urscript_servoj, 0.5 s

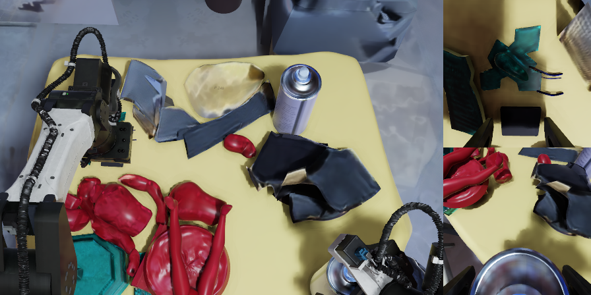R joints -11 56 37 -45 -36 -50, 230 -170 132, 46 52 -72, 75 -66 -1, 93. L joints 0 129 99 -53 0 0, 458 227 17, 12 0 -99, -1 -100 0, 53. Camera 107 8 953, 36 1 -93, 3 -100 0
servoj([-0.1838, 0.9701, 0.6480, -0.7892, -0.6365, -0.8667]) # right
rq_move(3) # right
servoj([-0.0062, 2.2495, 1.7281, -0.9266, 0.0026, -0.0015]) # left
rq_move(111) # left

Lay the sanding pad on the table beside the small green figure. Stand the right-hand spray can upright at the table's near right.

servoj([-0.4163, 0.9638, 0.8255, -1.1595, -0.7070, -1.1402]) # right
rq_move(1) # right
servoj([0.0343, 2.0115, 1.7570, -1.1925, 0.0067, 0.0384]) # left
rq_move(108) # left
